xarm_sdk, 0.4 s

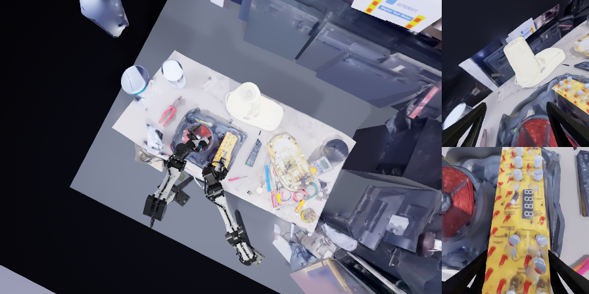R 321 196 92, 52 25 -81, 26 -96 -13, 81. L 428 372 237, 97 -9 -21, -19 -85 -49, 93. Camera 378 219 1416, 3 3 -100, 62 -78 0
right.set_servo_cartesian([321.5, 196.2, 92.4, -170.8, -34.4, 9.7])
right.set_gripper_position(735)
left.set_servo_cartesian([428.4, 371.9, 237.1, -113.0, -57.7, -75.8])
left.set_gripper_position(844)

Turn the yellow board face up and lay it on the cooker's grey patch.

right.set_servo_cartesian([340.6, 199.6, 76.8, -172.5, -42.1, 7.7])
right.set_gripper_position(368)
left.set_servo_cartesian([427.7, 371.7, 247.0, -110.8, -57.8, -77.7])
left.set_gripper_position(850)
